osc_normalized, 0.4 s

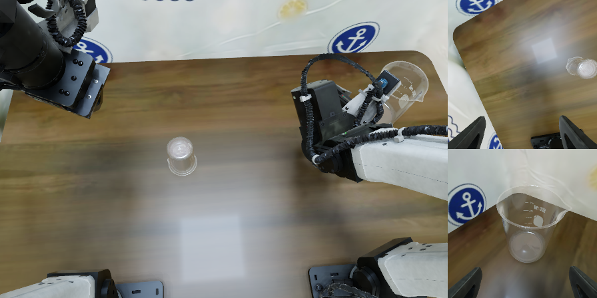R 305 -277 95, 56 -75 -36, -80 -60 1, 93. L 273 228 241, 29 6 -96, -35 -92 -16, 80. Camera -5 45 608, 43 -6 -90, -8 -100 3

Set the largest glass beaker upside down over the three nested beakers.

[0.004, 0.003, -0.003, 0.002, 0.001, 0.001, -1.00, -0.001, 0.003, 0.000, -0.002, 0.003, -0.004, -0.69]
